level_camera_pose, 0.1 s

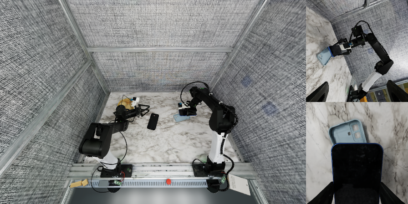R 300 716 483, -20 98 -2, 0 2 100, 71. L -38 575 412, 95 -5 30, 5 -95 -32, 93. Camera 795, 0 77 64, 100 0 0
R575679371480598498500502600071 L490644353595495530505405468093

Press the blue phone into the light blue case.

R574683371472596492472500596052 L491644353595495530505405468094
